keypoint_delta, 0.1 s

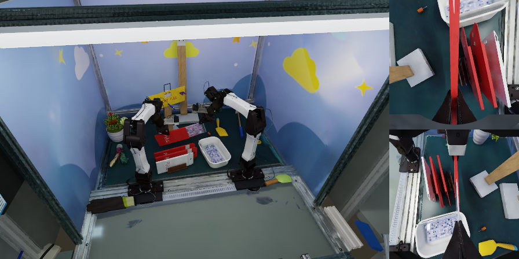R 36 795 1068, -59 81 -2, -12 -7 99, 1. L -169 862 1045, 38 92 11, 13 6 -99, 9. Camera 1051, 0 62 78, 100 0 0

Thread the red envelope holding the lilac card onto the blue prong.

R500500500499500504501500496 L500500499500499506501500496
